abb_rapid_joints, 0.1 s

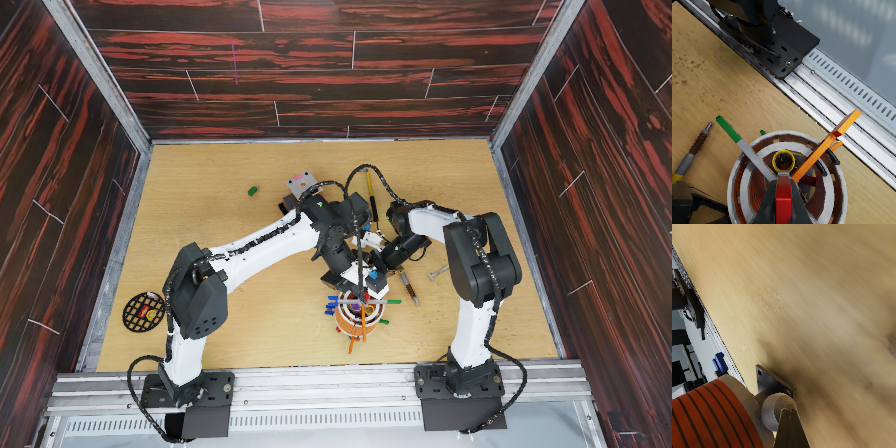R joints 17 113 66 -58 -49 -21, 237 -105 48, -38 66 -64, 33 -55 -77, 0. L joints -53 116 102 -70 43 82, 155 -87 168, -51 -47 -72, -69 73 1, 8. Camera -108 -8 936, 50 -3 -86, -3 -100 1
T_ROB_R: MoveAbsJ [16.8,113.0,65.6,-57.6,-48.6,-21.3], vmax, fine, tool0;
T_ROB_R: g_MoveTo 0.0;
T_ROB_L: MoveAbsJ [-52.7,115.6,102.0,-70.3,43.5,81.6], vmax, fine, tool0;
T_ROB_L: g_MoveTo 7.9;

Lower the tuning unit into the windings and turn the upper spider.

T_ROB_R: MoveAbsJ [16.6,113.3,65.6,-58.0,-48.2,-21.2], vmax, fine, tool0;
T_ROB_L: MoveAbsJ [-52.5,115.5,102.5,-69.6,44.1,81.8], vmax, fine, tool0;
T_ROB_L: g_MoveTo 0.0;
